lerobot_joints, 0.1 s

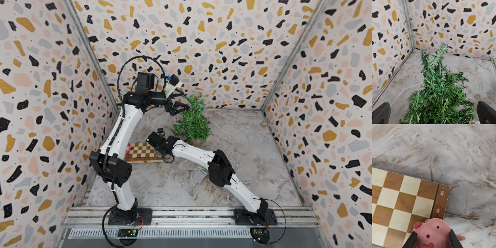R joints 60 145 133 -53 22 39, 346 173 63, 52 15 -84, 28 -96 0, 34. L joints -16 105 119 -46 56 27, 395 58 407, 24 -93 -27, -97 -26 1, 91. Camera -130 67 873, 64 -3 -77, 0 -100 4
{"right_j1.pos": 59.8, "right_j2.pos": 145.1, "right_j3.pos": 133.0, "right_j4.pos": -52.8, "right_j5.pos": 21.6, "right_j6.pos": 39.0, "right_grip.pos": 36, "left_j1.pos": -15.7, "left_j2.pos": 104.6, "left_j3.pos": 118.8, "left_j4.pos": -45.7, "left_j5.pos": 56.2, "left_j6.pos": 26.8, "left_grip.pos": 99}

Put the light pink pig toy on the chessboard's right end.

{"right_j1.pos": 59.8, "right_j2.pos": 144.3, "right_j3.pos": 128.5, "right_j4.pos": -49.1, "right_j5.pos": 22.0, "right_j6.pos": 39.0, "right_grip.pos": 0, "left_j1.pos": -17.3, "left_j2.pos": 107.3, "left_j3.pos": 119.7, "left_j4.pos": -44.7, "left_j5.pos": 57.1, "left_j6.pos": 27.8, "left_grip.pos": 100}
